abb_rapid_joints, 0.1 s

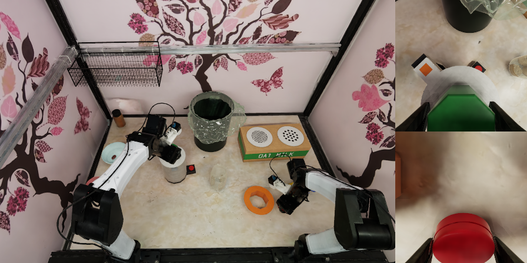R joints -4 84 38 -45 1 -41, 202 -317 17, -1 0 -100, 61 -79 -1, 68. L joints -16 92 76 -45 10 16, 374 169 180, 42 -29 -86, -57 -82 0, 74. Camera -132 62 905, 65 0 -76, -2 -100 -1
T_ROB_R: MoveAbsJ [-3.7,84.3,37.9,-44.9,0.5,-41.3], vmax, fine, tool0;
T_ROB_R: g_MoveTo 67.9;
T_ROB_L: MoveAbsJ [-15.8,91.8,76.3,-45.4,10.4,16.4], vmax, fine, tool0;
T_ROB_L: g_MoveTo 73.5;

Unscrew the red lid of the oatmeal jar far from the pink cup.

T_ROB_R: MoveAbsJ [-3.9,84.3,37.9,-44.9,0.0,-41.6], vmax, fine, tool0;
T_ROB_R: g_MoveTo 91.4;
T_ROB_L: MoveAbsJ [-16.0,91.8,76.2,-45.1,10.6,16.6], vmax, fine, tool0;
T_ROB_L: g_MoveTo 30.9;
